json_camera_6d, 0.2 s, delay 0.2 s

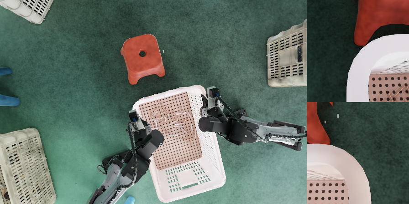R 240 -27 708, -21 -72 67, 96 -27 2, 12. L -77 67 698, -22 -71 67, 96 -27 4, 12. Camera 985, 5 6 -100
{"right": {"position": [0.240, -0.027, 0.708], "rotation": [-0.166, -0.645, -0.746, 0.963, -0.269, 0.018], "gripper": 0.012}, "left": {"position": [-0.077, 0.067, 0.698], "rotation": [-0.154, -0.649, -0.745, 0.962, -0.270, 0.036], "gripper": 0.012}}

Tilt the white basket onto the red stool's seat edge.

{"right": {"position": [0.234, -0.023, 0.620], "rotation": [-0.109, -0.468, -0.877, 0.953, -0.300, 0.041], "gripper": 0.000}, "left": {"position": [-0.084, 0.078, 0.612], "rotation": [-0.111, -0.472, -0.875, 0.953, -0.300, 0.041], "gripper": 0.000}}
